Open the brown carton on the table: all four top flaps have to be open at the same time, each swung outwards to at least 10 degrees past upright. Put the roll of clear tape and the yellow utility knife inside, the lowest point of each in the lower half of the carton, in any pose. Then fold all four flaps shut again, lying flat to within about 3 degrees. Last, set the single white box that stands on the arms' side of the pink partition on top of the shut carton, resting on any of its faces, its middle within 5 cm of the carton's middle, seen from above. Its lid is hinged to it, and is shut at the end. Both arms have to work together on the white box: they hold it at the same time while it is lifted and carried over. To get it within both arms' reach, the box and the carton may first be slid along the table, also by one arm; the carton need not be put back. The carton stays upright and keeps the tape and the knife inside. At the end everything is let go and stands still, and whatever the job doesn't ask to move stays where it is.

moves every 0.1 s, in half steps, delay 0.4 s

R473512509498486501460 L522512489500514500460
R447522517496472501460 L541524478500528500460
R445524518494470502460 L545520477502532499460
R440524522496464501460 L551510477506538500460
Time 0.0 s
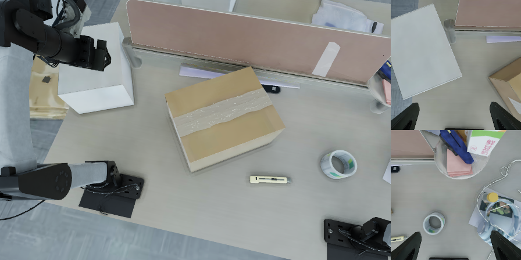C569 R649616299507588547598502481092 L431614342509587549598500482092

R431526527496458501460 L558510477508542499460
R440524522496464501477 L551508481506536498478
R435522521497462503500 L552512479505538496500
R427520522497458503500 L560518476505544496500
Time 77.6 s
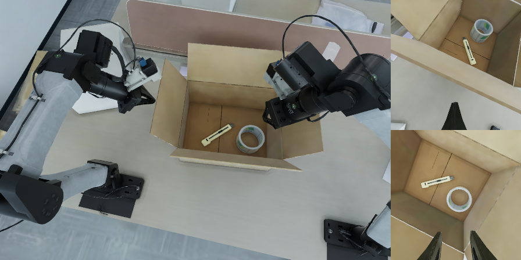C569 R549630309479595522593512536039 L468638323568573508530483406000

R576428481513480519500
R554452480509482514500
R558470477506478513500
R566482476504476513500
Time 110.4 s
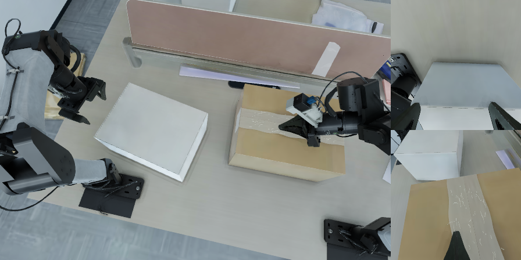C569 R558645306424563517530510595000 L421650322512599498538497592089

L518492509544546488500
L518494511546546487500
R492510494496498499500 L519494513546546487500
R484520489493494498500 L519494513547548489500
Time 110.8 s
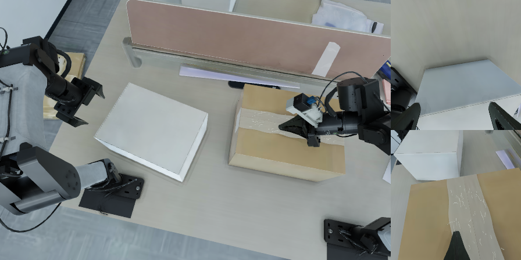C569 R558645306424563517530510595000 L421649322518597514549478584089

R455518485496496489500 L520492515545544489500
R430514485498498482500 L520492515544542492500
R415510492500502475500 L520492515540538493500
R419506503503512472500 L518494515538536494500
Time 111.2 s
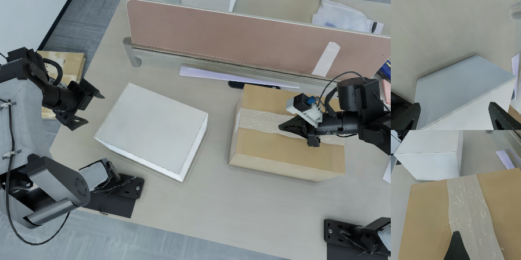C569 R558645306424563517530510595000 L421650323528592529559460570089

R420510507507516470500 L516496516537534492500
R423514509509518470500 L516500516537534492500
R422518511511518469500 L514500518537534492500
R422520511513520468500 L514500518537534492500
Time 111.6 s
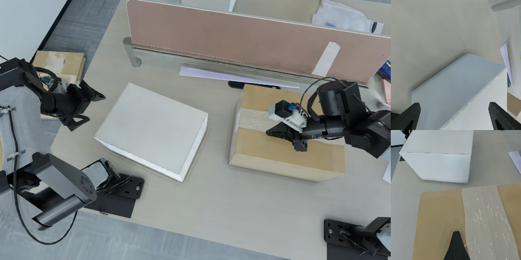C569 R545645301429569513525507597000 L421651325537585538565447554089

R422520511513518468500 L514498518540534493500
R422522511513518470500 L514498518540532493500
R420520512514518472500 L513496519542532494500
R421520509514516472500 L513496519540532495500
